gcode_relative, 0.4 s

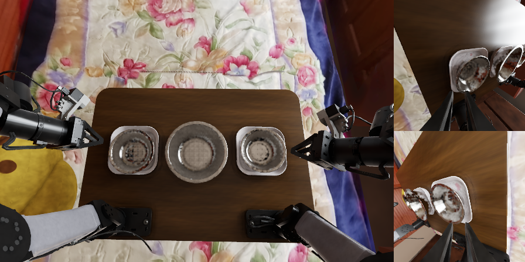R 184 -257 87, 14 49 -86, -23 -83 -51, 23. L 206 274 90, 1 -48 -88, 1 -88 48, 23. Camera 86 1 609, 28 1 -96, 2 -100 -1

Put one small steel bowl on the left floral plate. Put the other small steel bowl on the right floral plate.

T1 G91 G1 X0.0 Y0.2 Z-0.3 A0.0 B0.0 C0.0 S23.2
T2 G91 G1 X0.4 Y-0.1 Z0.1 A0.2 B-0.1 C0.1 S22.9
